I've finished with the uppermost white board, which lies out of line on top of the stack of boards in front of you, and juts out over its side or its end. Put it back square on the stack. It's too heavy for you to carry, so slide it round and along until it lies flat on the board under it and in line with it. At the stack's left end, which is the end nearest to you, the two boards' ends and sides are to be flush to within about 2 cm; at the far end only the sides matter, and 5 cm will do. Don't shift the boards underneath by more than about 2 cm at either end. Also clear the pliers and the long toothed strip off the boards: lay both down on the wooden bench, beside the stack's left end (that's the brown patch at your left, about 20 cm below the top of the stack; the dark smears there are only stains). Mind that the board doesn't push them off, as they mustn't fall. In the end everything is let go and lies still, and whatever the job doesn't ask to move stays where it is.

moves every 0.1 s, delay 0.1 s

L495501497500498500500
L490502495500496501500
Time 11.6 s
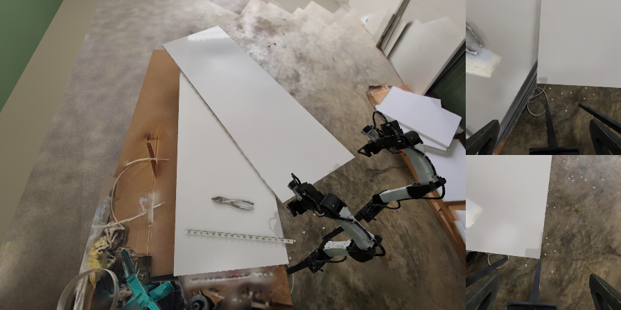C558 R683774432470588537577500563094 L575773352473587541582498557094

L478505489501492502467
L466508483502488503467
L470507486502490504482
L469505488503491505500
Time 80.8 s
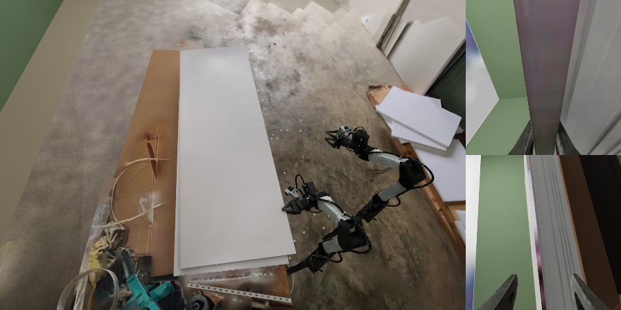C558 R643791466419519555517598491056 L565799348404511475511599502021

L497482451478491497490
L497482451478491497490
L498483453478492497490
L500483456478493497490
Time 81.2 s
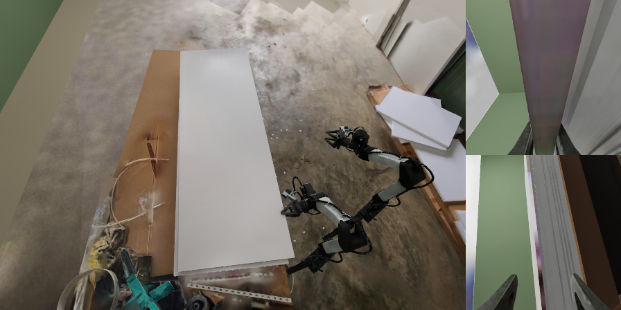C558 R643791466419519555517598491056 L564799344405511470510599503021

L500482459478493496490
L500482461479493496490
L500482462479493496490
L501482463479494497490
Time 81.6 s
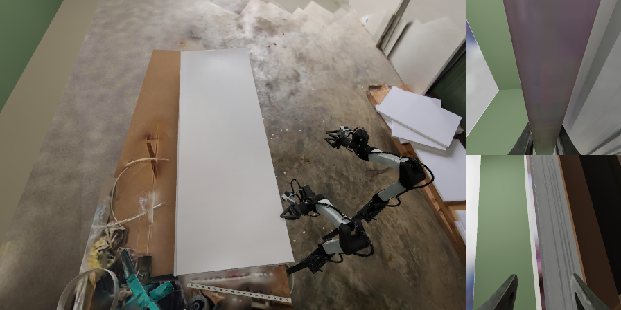C558 R643791466419519555517598491056 L563799340406511466511599503021

L501482465479494497490
L501482465479494497490
L501482466479494497490
L501482466479494497490
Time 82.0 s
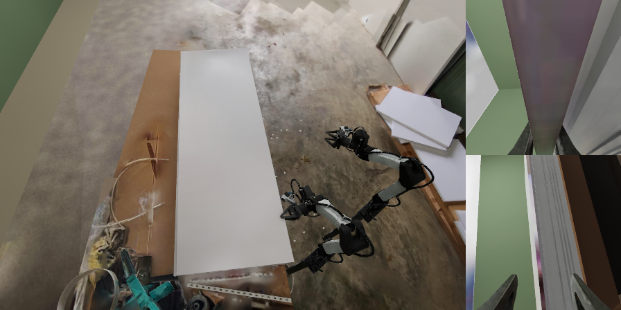C558 R643791466419519555517598491056 L563799340407511466511599503021

L501482466479494497490
L501482466479494497490
L501482466479494497490
L501482466479494497490
L501488476484496498490
L501493485490497499490
L501498493495498499490
L500502500499499500490
L500502499499499499519
L500502499499500498520
L500502499499500497518
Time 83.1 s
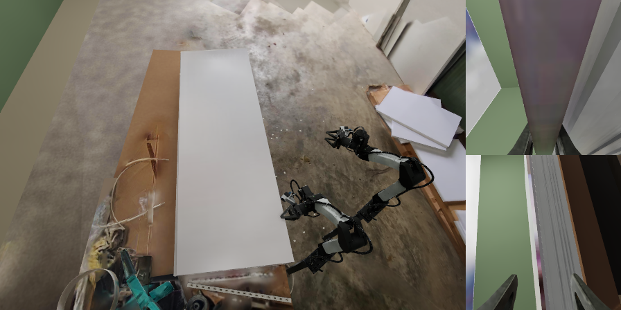C558 R643791466419519555517598491056 L563799339407508465508600502030

L500501499500500497500
L500501499500500497500
L500501499500500497500
L508501503500504497500
L516501506500509497500
L523500509500513497500
L527500509500515497500
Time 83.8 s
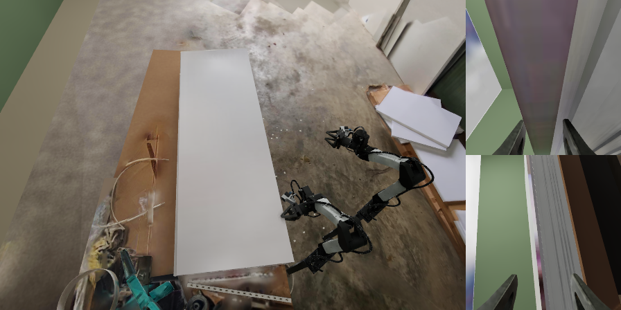C558 R643791466419519555517598491056 L564800340406508468508600501039

L521498507501512497500
L516499504499509497500
L510500500498505497461
L507500499498504497461
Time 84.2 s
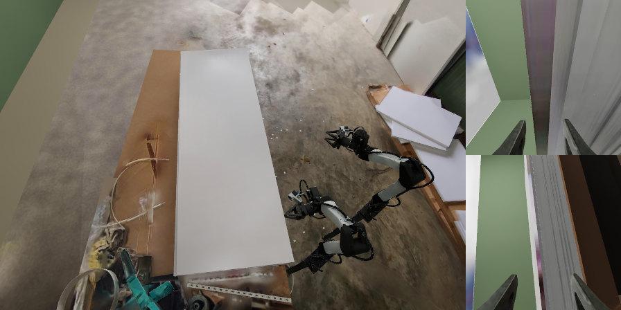C558 R643791466419519555517598491056 L569799343403508479508600502039

L505500497498502497483
L505500497499502497500
L505500498499502497500
L505500498499502497500
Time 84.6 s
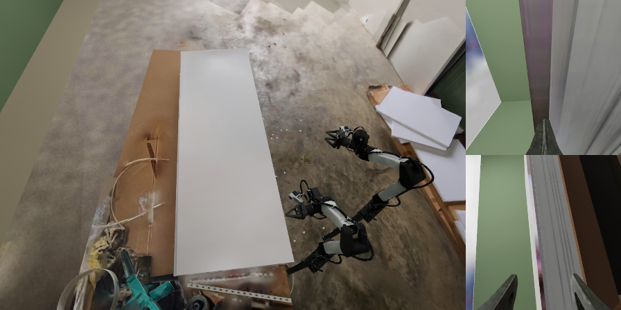C558 R643791466419519555517598491056 L570799343402508480508600501000

L499500497499499498500
L493500496499496498500
L489499495499494498500
L487499496500493498500
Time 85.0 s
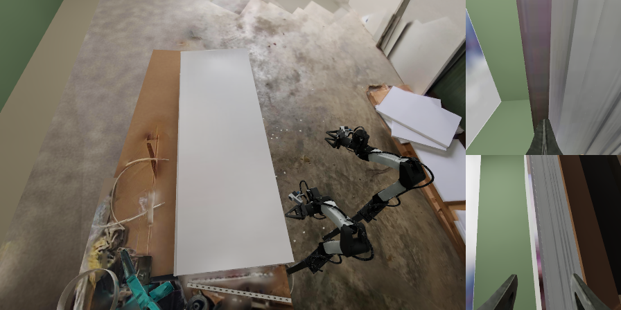C558 R643791466419519555517598491056 L569800342403509477509600500000

L491497500501495498500
L491496502502496498500
L489495501502495498500
L489495500503495499500
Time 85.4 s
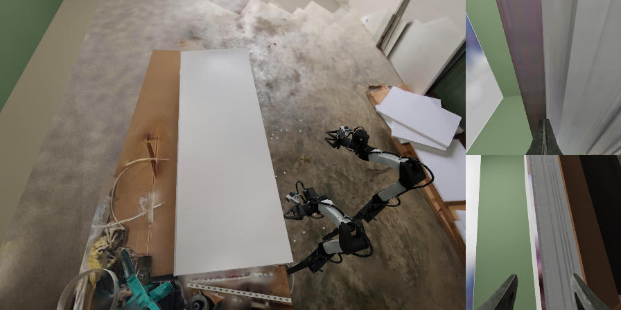C558 R643791466419519555517598491056 L567800341404509473509600498000

L488495500503494499500
L488496500503494499500
L489496501503495499500
L491495501504496500500
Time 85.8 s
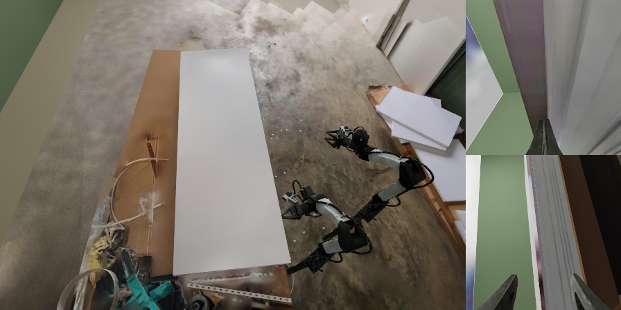C558 R643791466419519555517598491056 L564800341405509469510599498000

L491495501504496500500
L492495501503496499500
L493496501503497500500
L494496501504497500500
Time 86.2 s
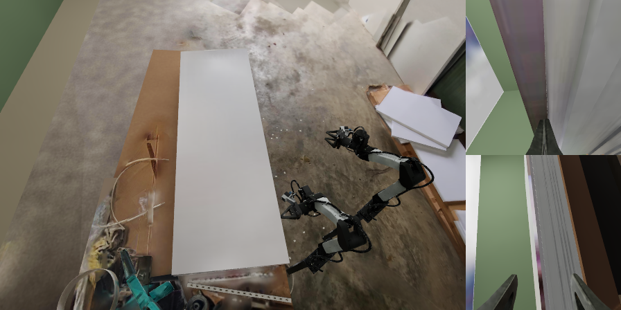C558 R643791466419519555517598491056 L563800341406509466511599497000

L496496501505498500500
L496496501504498500500
L496495501504498500500
L496495501504498500500
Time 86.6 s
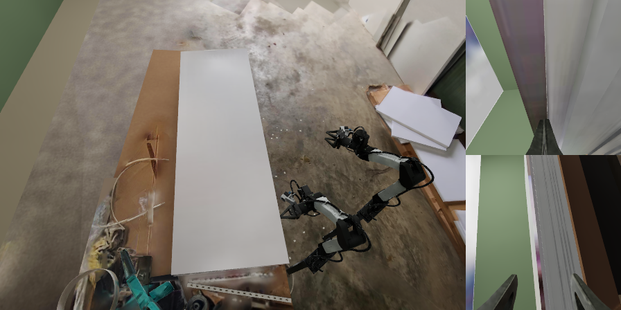C558 R643791466419519555517598491056 L563800341406509466510599498000

L496496501504498500500
L496495501504498500500
L496495501504498500500
L502495504504502500500
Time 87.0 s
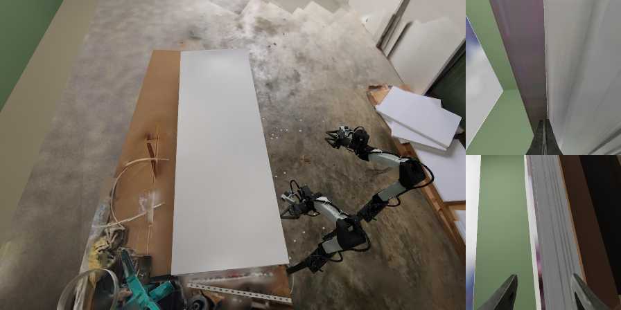C558 R643791466419519555517598491056 L563800341406509466510599498000

L507495506504505500500
L519494511504511499540
L529493515504517499540
L536491519502521499540
